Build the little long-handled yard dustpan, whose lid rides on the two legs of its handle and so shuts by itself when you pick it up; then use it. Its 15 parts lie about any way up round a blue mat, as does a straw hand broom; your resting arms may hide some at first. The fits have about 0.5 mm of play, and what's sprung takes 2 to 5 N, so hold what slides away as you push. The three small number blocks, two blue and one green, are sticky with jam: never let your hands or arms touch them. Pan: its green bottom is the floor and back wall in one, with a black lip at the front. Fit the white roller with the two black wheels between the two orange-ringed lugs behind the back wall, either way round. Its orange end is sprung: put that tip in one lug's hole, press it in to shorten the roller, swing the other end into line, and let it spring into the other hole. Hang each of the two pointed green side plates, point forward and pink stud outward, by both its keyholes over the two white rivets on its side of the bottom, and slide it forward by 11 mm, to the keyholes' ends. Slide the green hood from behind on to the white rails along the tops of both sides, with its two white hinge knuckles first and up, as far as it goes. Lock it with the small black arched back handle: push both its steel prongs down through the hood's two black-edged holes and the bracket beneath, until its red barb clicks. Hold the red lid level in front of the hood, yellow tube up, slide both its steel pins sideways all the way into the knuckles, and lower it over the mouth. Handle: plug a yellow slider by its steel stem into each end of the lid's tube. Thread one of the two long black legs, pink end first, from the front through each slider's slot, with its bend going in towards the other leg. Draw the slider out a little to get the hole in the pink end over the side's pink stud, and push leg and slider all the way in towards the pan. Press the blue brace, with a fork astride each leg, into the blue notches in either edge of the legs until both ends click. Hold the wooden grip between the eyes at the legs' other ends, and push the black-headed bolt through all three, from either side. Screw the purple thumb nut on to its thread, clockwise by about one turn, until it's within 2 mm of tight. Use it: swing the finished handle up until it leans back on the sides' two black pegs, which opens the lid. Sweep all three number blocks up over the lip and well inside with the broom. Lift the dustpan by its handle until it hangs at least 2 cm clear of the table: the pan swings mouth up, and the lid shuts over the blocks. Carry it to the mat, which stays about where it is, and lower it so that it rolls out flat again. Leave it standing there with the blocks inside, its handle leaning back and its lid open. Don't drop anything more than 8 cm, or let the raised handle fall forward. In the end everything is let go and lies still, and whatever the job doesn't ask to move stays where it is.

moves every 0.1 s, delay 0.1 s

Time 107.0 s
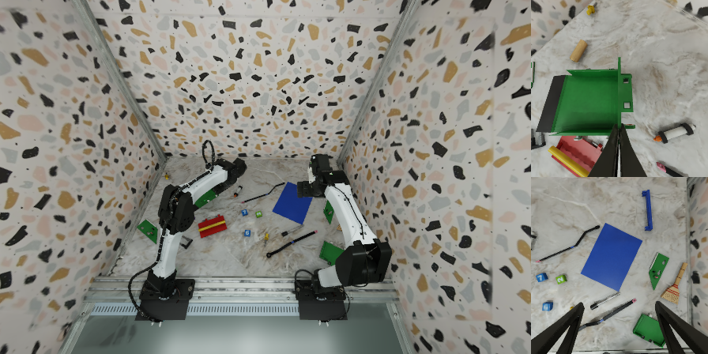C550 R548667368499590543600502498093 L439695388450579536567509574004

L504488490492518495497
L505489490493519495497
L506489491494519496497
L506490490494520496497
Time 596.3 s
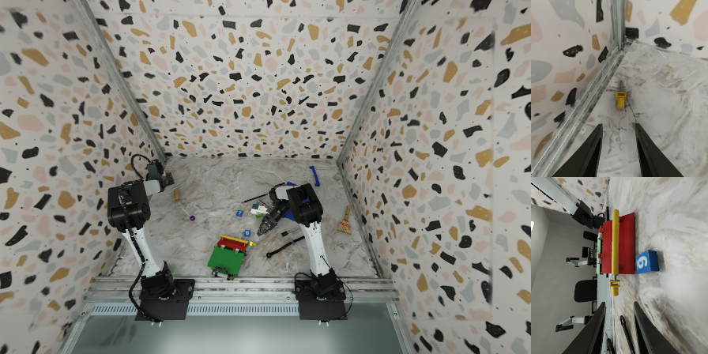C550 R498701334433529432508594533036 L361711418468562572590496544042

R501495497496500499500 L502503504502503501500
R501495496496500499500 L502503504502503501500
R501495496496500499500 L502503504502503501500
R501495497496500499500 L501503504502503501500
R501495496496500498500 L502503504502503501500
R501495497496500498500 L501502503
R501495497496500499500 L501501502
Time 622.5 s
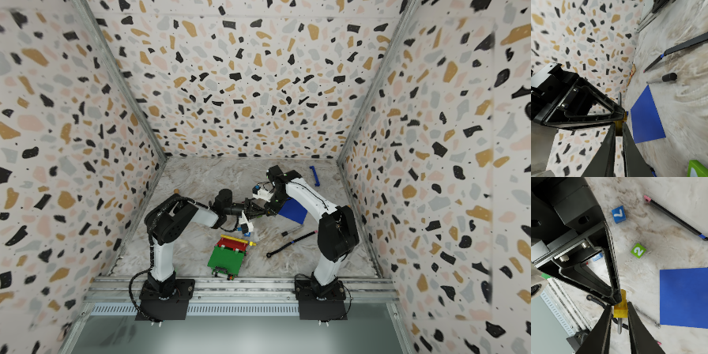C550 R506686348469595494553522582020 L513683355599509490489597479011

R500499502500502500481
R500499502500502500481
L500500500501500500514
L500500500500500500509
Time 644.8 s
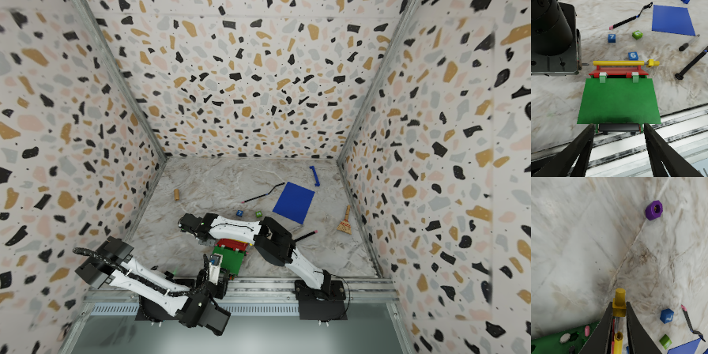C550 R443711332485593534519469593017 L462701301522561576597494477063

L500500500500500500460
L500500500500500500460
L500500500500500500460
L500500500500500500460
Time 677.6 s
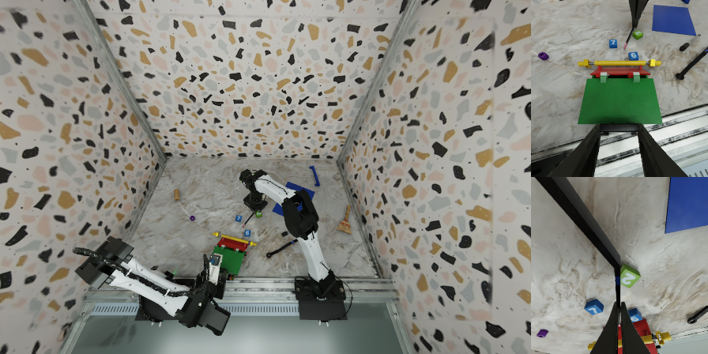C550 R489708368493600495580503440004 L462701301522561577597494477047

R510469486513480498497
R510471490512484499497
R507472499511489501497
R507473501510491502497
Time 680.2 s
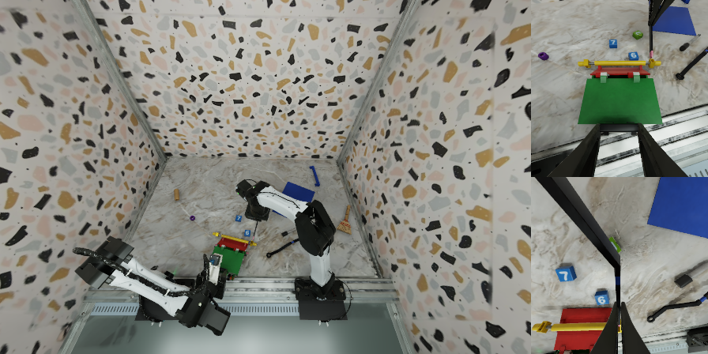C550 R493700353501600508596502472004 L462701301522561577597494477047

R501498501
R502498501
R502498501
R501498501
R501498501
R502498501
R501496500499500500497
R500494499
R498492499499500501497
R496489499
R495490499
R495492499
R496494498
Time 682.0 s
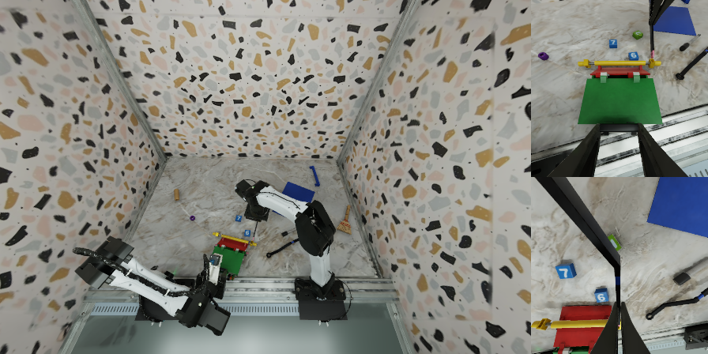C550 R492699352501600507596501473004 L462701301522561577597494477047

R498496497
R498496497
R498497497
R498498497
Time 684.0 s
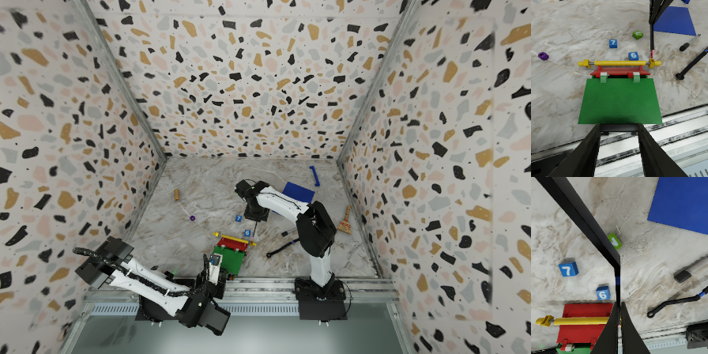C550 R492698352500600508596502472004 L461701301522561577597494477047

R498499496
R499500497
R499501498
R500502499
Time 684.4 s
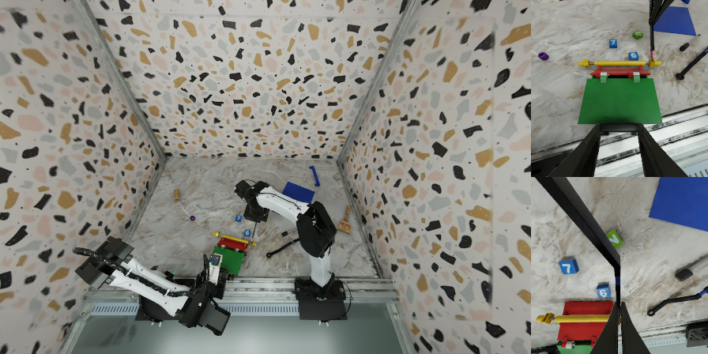C550 R491698351499600506596503472004 L461701301522561577597494477047

R500503500
R500504501
R500505502
R500505503
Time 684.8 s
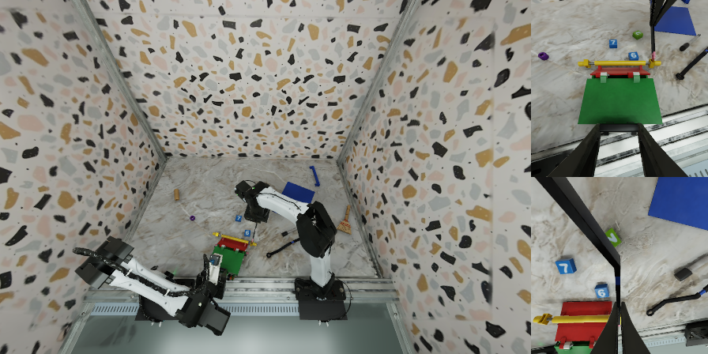C550 R492699350500600506596502472004 L461701301522561577597494477047

R500506504
R500507504
R500507504
R500508505
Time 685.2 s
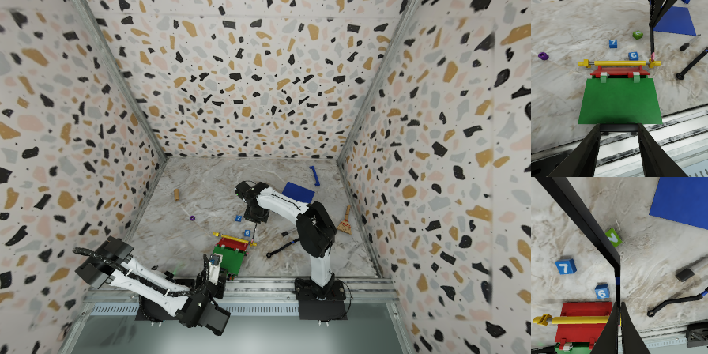C550 R492699350499600506596502472004 L461701301522561577597494477047

R500507504
R500507504
R500506503
R500506503
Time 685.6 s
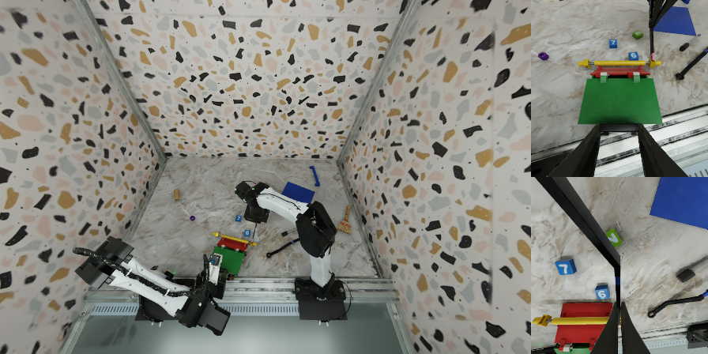C550 R491700350499600506596503473004 L461701301522561577597494477047

R500506503
R500506503
R500506503
R500506503
R500506503
R500505503
R500505502
R500505502
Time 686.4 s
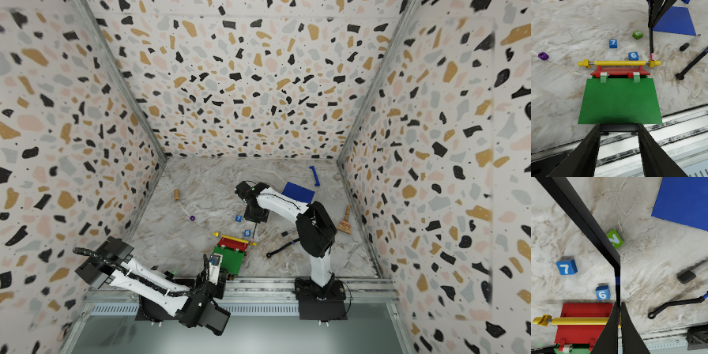C550 R491700351499600507596503473004 L461701301522561577597494477047

R500505501
R500505501
R501504501
R501504501
R501504501
R501504501
R500504501
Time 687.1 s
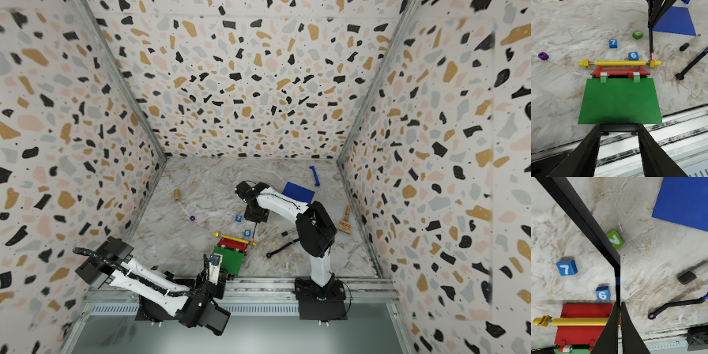C550 R491700351499600507596503474004 L461701301522561577597494477047

R500504500
R500502500
hold
hold
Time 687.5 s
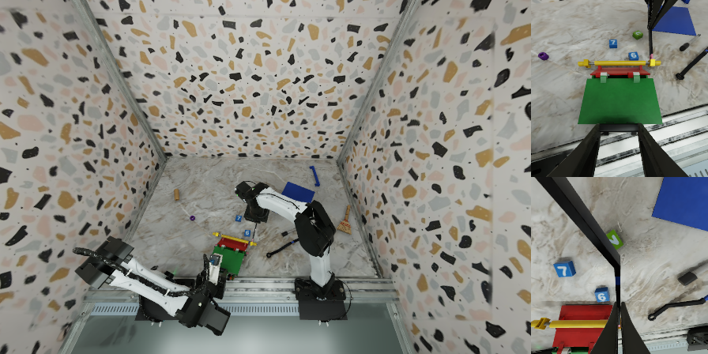C550 R491701351499600506596502473004 L461701301522561577597494477048

hold
R500501499
R499501498
R499501497
R499501497
R499502496
R499502496
R499501495
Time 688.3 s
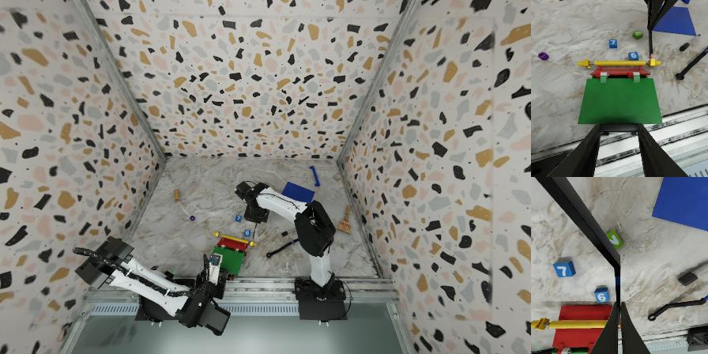C550 R492701351499600506596502473004 L461701301522561577597494477048

R499501495
R499500494
R498500493
R498500492
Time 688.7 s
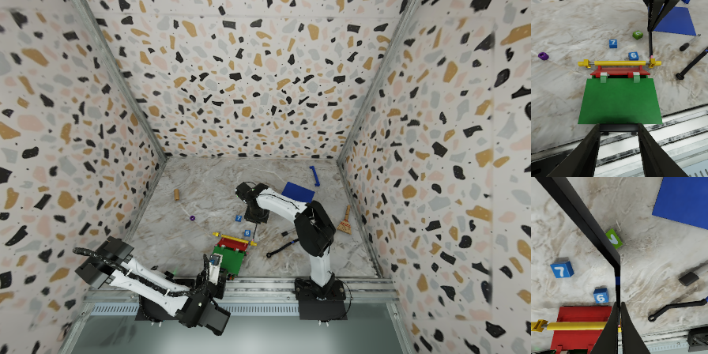C550 R492702351500600506596502473004 L461701301522561577597494477048

R497500491
R497500490
R497501488
R497502487
R496502486
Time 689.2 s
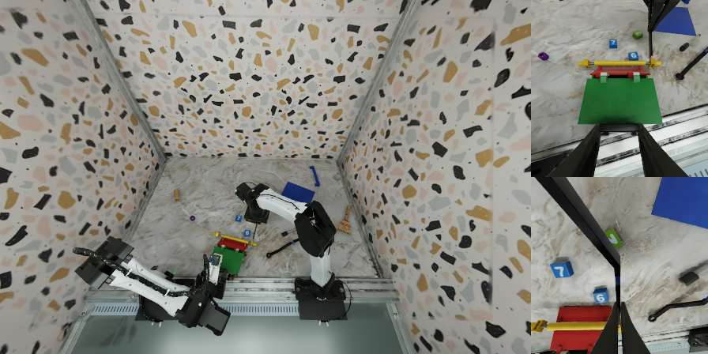C550 R492702350499600507596502473004 L462701301522561577597494477048

R496503484
R495505483
R495506482
R495507481
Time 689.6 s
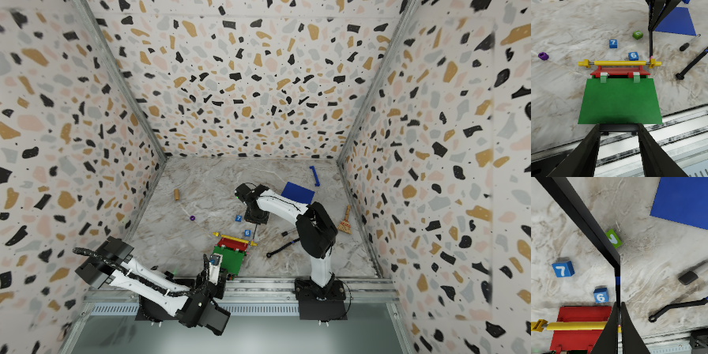C550 R492701350500600509596503473004 L461701301522561577597494477048

R495507481496500500497
R495507481496500500497
R495508482496500500497
R495508482496500500497
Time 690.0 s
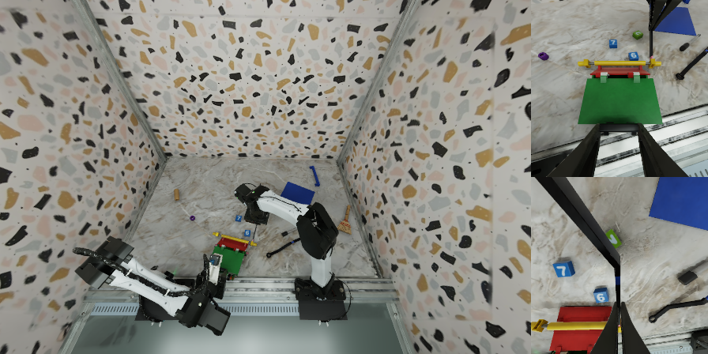C550 R492701350500599510596503472004 L461701301522561577597494477048

R495508482495500500497
R495508482495500500497
R495508482495500500497
R495508482495500500497
R495508482495500500497
R495508482495500500497
R495508482495499500497
R495508482495499500497
R495508482495499500497
R500500500500500500497
hold
hold
R499500498
R498500498
R499500499
R500500500
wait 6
R499502496
R498503492498500500497
R497504490497500500497
R497506488496500500497
R497506487496500500497
R497507486496500500497
R497507484496500500497
R496508482496500500497
R496509481496500500497
R496509481496500500497
R496509481495500500497
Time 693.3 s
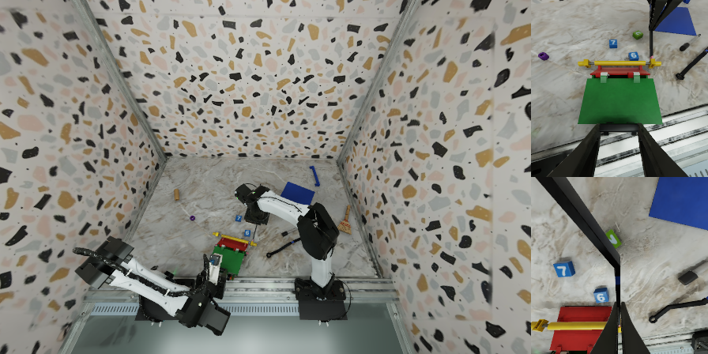C550 R492701350499599511596504472004 L461701301522561577597494477047

R496509481495499500497
R496509481495499500497
R496509481495499500497
R496509481495499500497
R496509481495499499497
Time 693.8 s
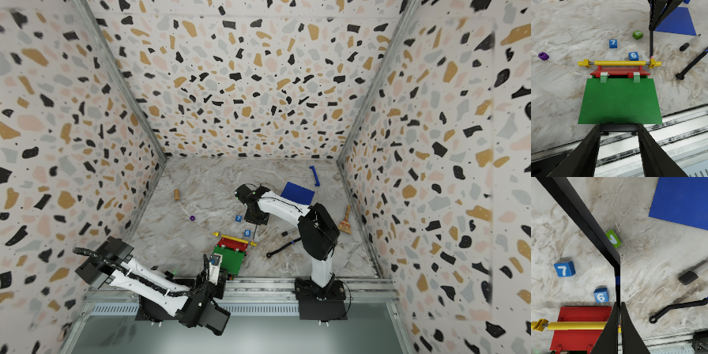C550 R492701350499599511596504472004 L461701301522561577597494477047

R496509481495499499497
R496509481495499499497
R496509481494499499497
R496509481494500499497
R496509481494500499497
R496509481495499500497
R500500500500500500497
hold
hold
R499500498
R499500499
R500500500
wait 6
R498501496496500500497
R497502494493499500497
R496502493493499500497
R496502494494499501497
R496502494496500501497
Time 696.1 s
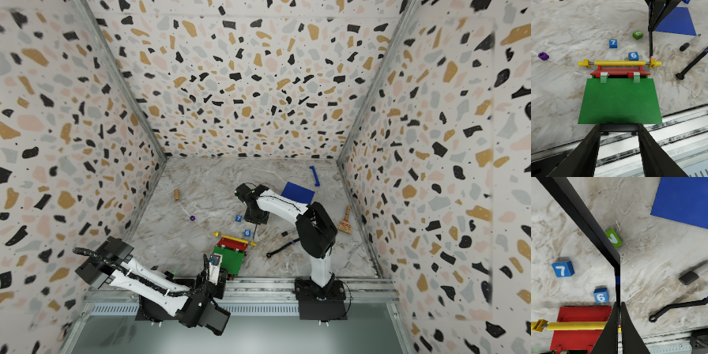C550 R492702350499600508596503473004 L461701301522561577597494477048

R497502495497500501497
R498503495
R499502495
R499500494
R498500494
R497499495
R498500495
R498501495
R498501495
R498501495
R498501495
R498501495
R498501495
R498501495
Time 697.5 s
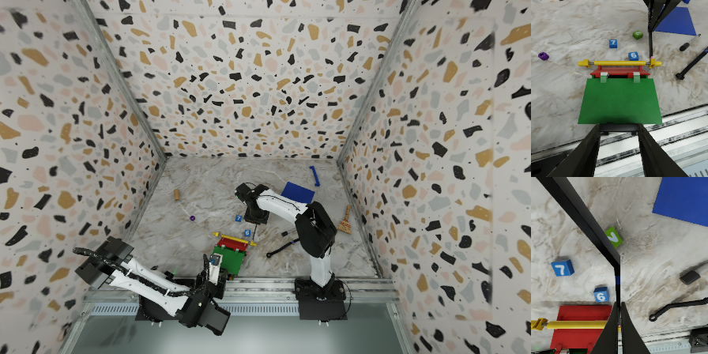C550 R491702350499600507596503473004 L461701301522561577597494477048

R498501496
R498501496
R498501496
R498501496
R498501496
R498500496
R499500496
R499501496
R499501496
R498501494
R498502493
R498503491499500501497
R497503489
R497504487
R497504485500500501497
R496505484
R496506482
R495506483
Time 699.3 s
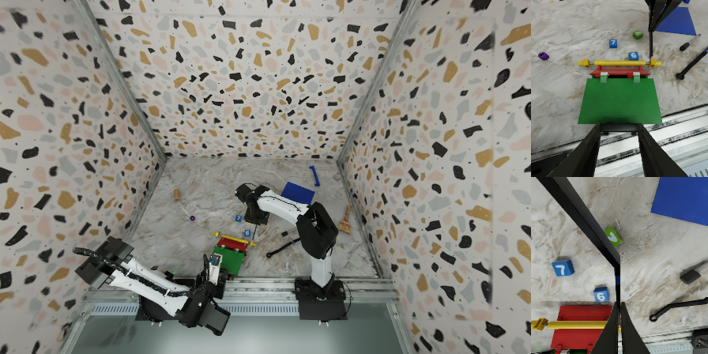C550 R492702350499600508596504472004 L461701301522561577597495477047

R495507483
R495507483
R495507484497499500497
R496507484497499500497
R495507484497499501497
R495508484497499501497
R495508484497499501497
R496508483497499500497
R496508483497499500497
R496508483497499500497
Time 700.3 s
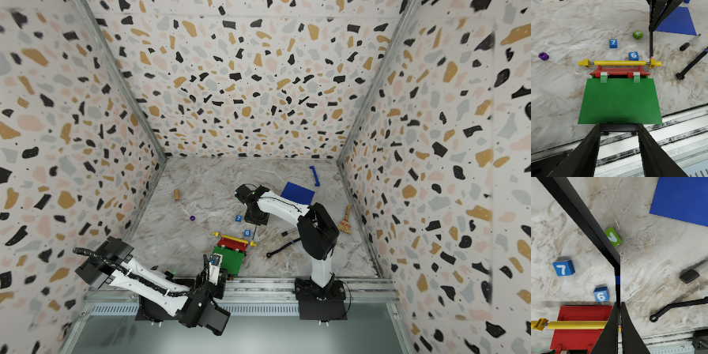C550 R492701350499599510596504471004 L461701301522561577597495477047

R495508484496499501497
R495508484496499501497
R495508484496499501497
R496506489496499501497
R497504494495498501497
R498503499494498501497
R499501504494498501497
R498502498495499501497
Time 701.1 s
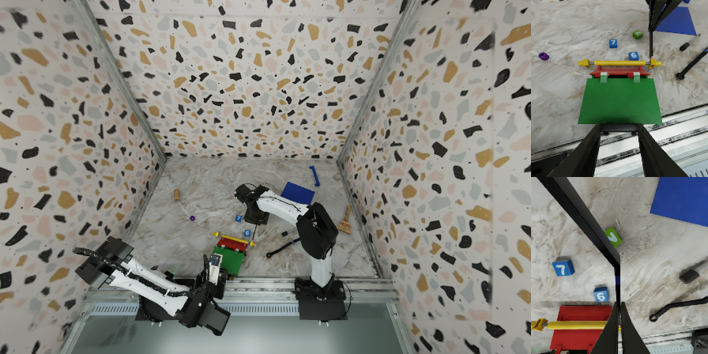C550 R492702350499600508596503472004 L461701301522561577597495477048

R496501494498499501497
R498498496
R502498501504500499497
R505499504504500499497
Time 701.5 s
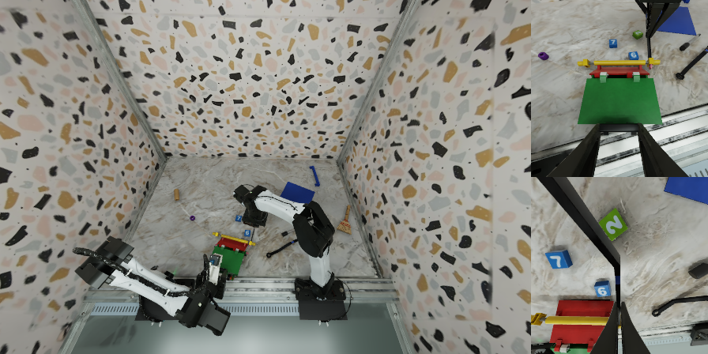C550 R489703346497600500596503473004 L461701301522561576597494477048

R507497506505500499497
R508495506505500499497
R507493508506500499497
R506490509506500499497
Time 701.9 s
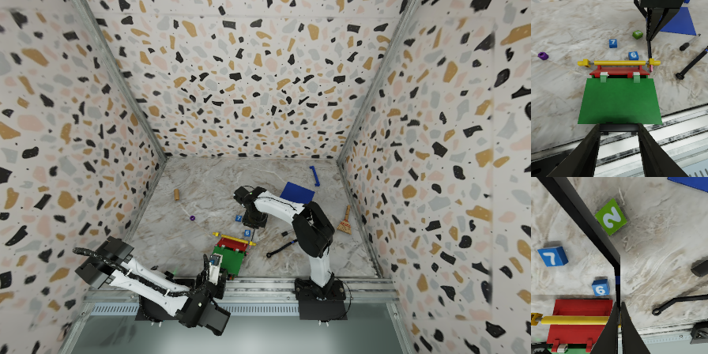C550 R489705345497600498596503473004 L462701301522561576597494477048

R505491510507500499497
R503492511507500499497
R505492511507500499497
R506492511507500499497
R506492511507500499497
R505492511507500499497
R505492511507500499497
R506492511507500499497
R506492511507500499497
R506492511507500499497
R505492511507500499497
R506492511507500499497
R505492510506500499497
R505492510506500499497
R505492510506500499497
R505492510506500499497
R505492510506500499497
R505492509506500499497
R504492508506500500497
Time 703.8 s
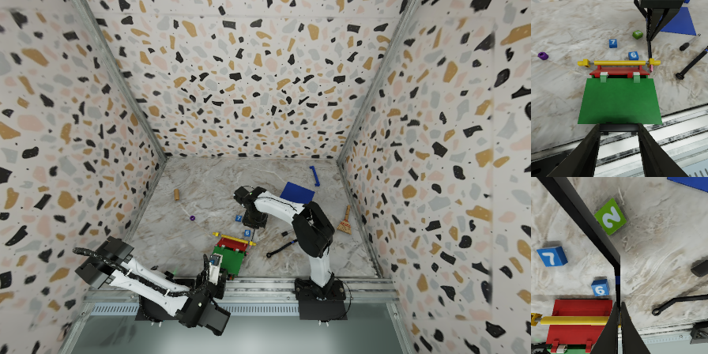C550 R489705345497600498596502473004 L462701301522561576597494477048

R502493506505500500497
R502496505504500500497
R502497505
R502497505
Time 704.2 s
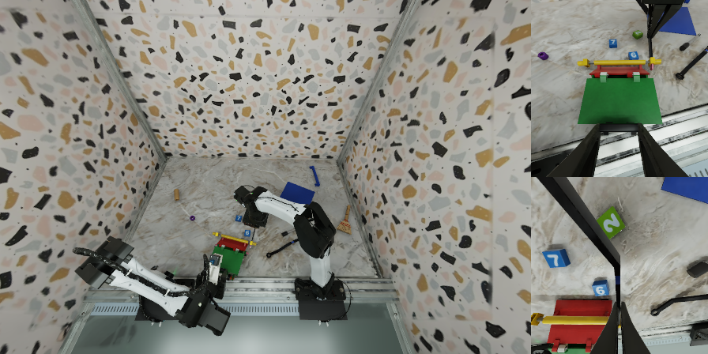C550 R490703346497600501596503473004 L462701301522561576597494477048

R502498504
R501498504
R502498504
R502497504
R502497504
R502498504
R502498504
R502497504
R501498502
R501499500503500500497
R501499498504501500497
R501500496504501500497
R499499495504501500497
R498500495504501500497
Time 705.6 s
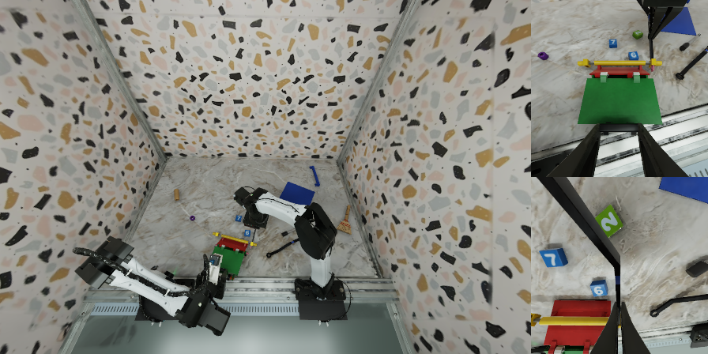C550 R490704345498600503596502473004 L462701301522561576597494477048

R498500496503501501497
R499499498
hold
hold
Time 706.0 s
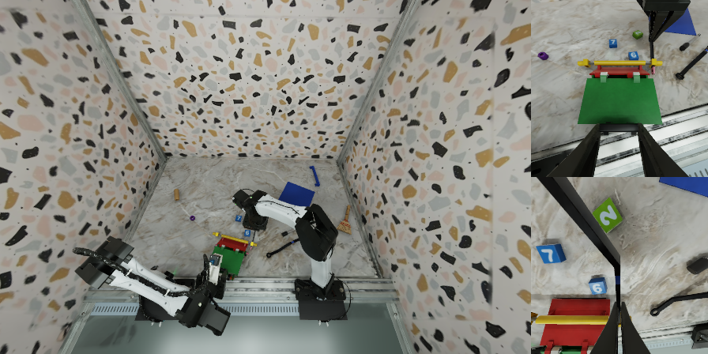C550 R490704343499600504596502473004 L462701301522561576597494477048

hold
hold
hold
hold
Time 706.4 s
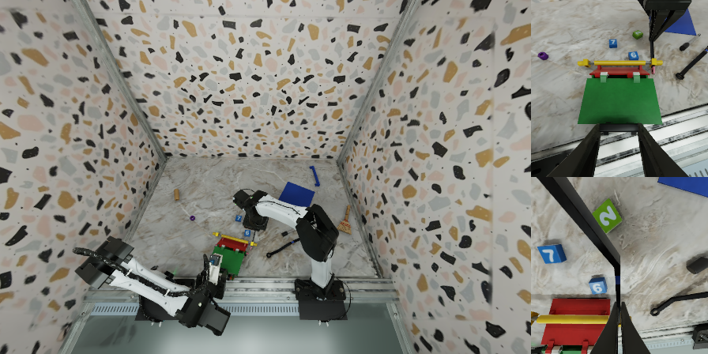C550 R490704343498600504596503473004 L462701301522561576597494477048

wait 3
R499500498
R499499496500501499497
R498500493
R498502490
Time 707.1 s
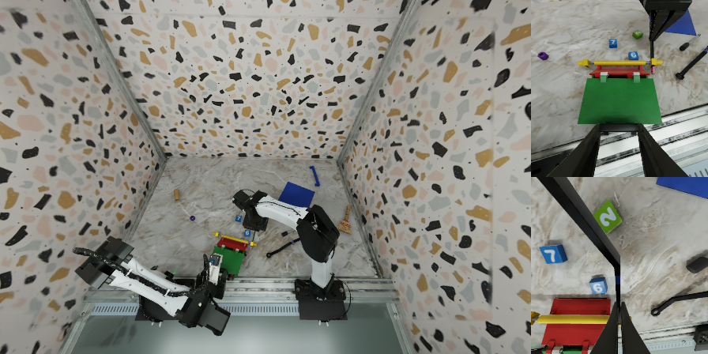C550 R490704343499600506596503472004 L462701301522561576597494477048

R498502491
R498502491
R498502491
R498502491
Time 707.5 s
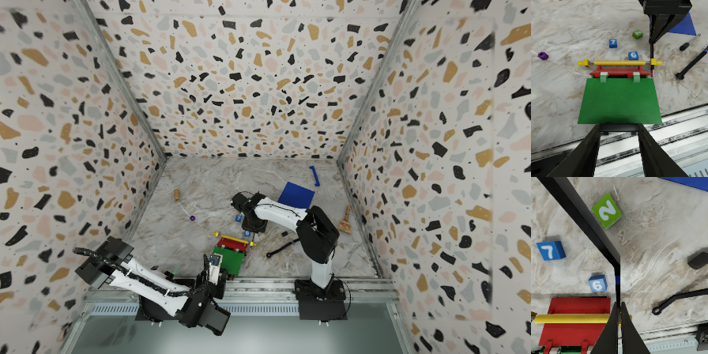C550 R490704341499600507596503472004 L462701301522561576597494477048

R498503489
R498503489
R498503489
R498502493
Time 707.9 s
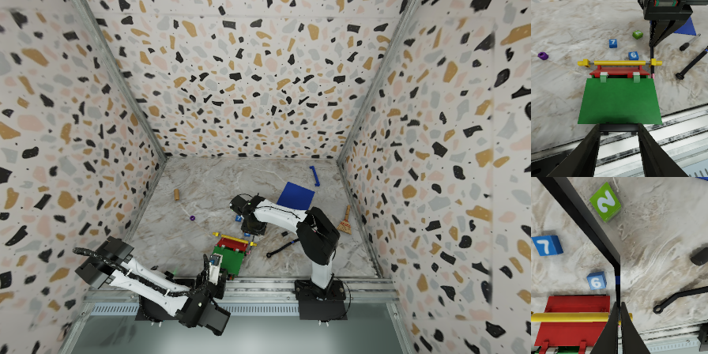C550 R489705339499600507596503472004 L462701301522561576597494477048

R498501495
R499501496
R499501496
R499501496
R499501496
R499501496
R499501496
R499501496
R499501497
R499500498
R499500498
R499500498
R499500498
R499500499
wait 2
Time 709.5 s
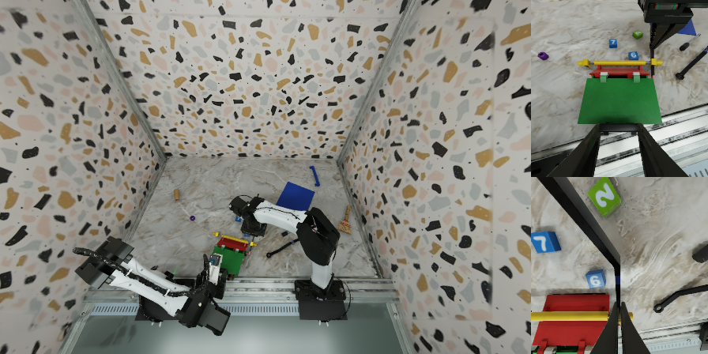C550 R489705338499600507596503471004 L462701301522561576597494477048

hold
hold
hold
R498500499
R498500499501499500497
R497500500
R497501500502498499497
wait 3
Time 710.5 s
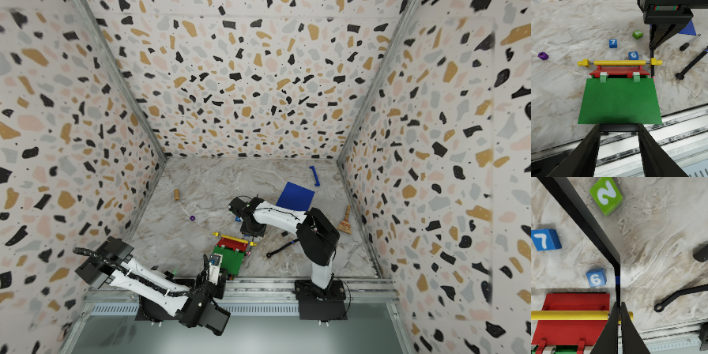C550 R489705338500600507596502472004 L461701301522561576597494477048

hold
hold
hold
hold
hold
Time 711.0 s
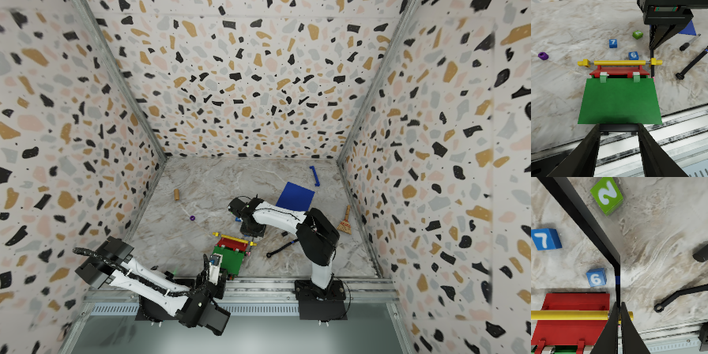C550 R488705337500600508596502473004 L461701301522561576597494477048

R498500501
R497499503
R497500504
R496501505
R496503503
R497504502
R497502501
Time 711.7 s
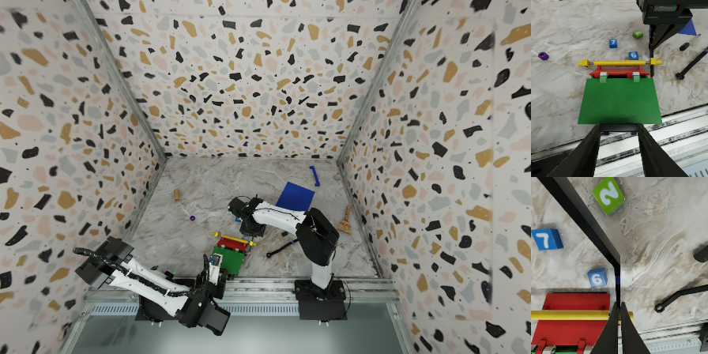C550 R488705338500600508596502473004 L461701301522561576597495477048

R498500500
R498500501
R498499503
R497499503
R495499504
R494500504
R493500504
R493500504
R493501504
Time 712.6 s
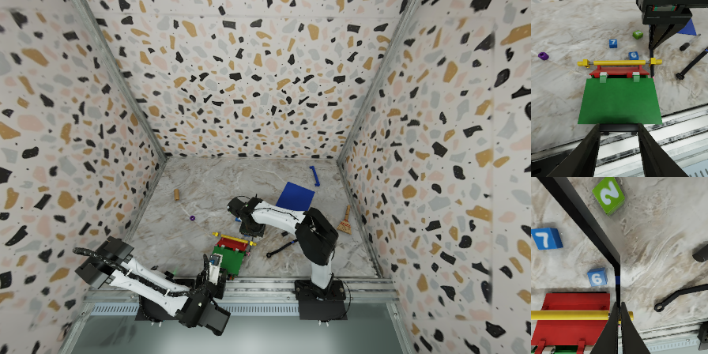C550 R488705337501600507596501473004 L461701301522561577597495477048

R492501504
R491501504
R490500504
R490500505
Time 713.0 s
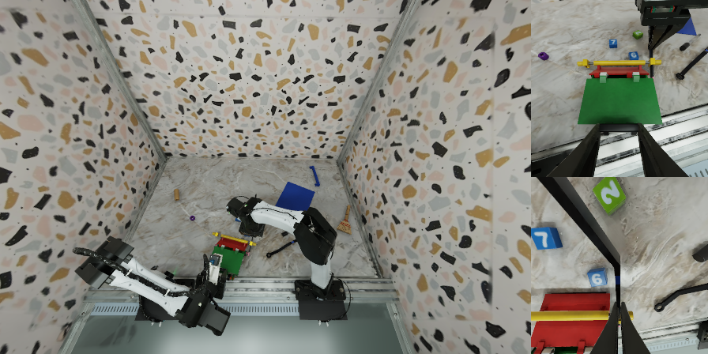C550 R488705337502600507596500474004 L461701301522561577597495477048

R490500505
R489500505
R489500505
R490500505
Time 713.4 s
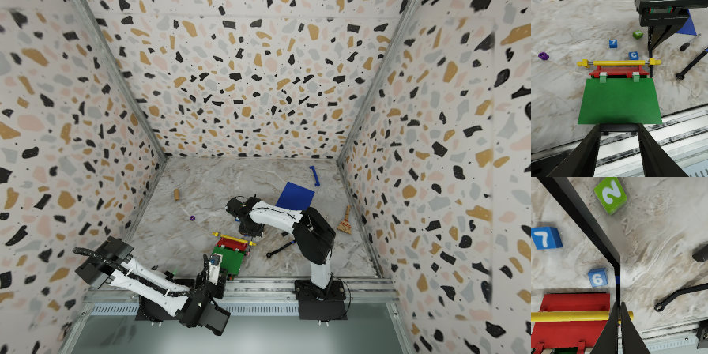C550 R487705338503600507597499474004 L461701301522561577597495477048

R490500505501502503497
R490500505501502503497
R490500505501502503497
R490500505501502503497
R490500505501502503497
R491500505501502503497
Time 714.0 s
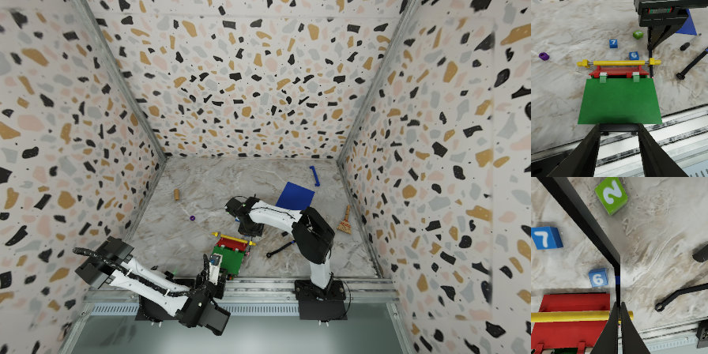C550 R487706338503600507597498474004 L461701301521561577597495477048

R492500504501501503497
R493500503501501503497 L502500499
R497500501 L502500499
L502500499
